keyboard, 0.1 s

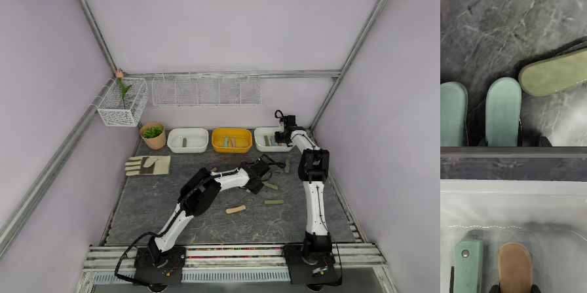R 381 846 765, 0 83 55, 100 0 0, 23. L 183 860 443, 28 92 29, 71 0 -70, 35. Camera 875, 0 77 64, 100 -1 0

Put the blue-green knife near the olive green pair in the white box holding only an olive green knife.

R> x23
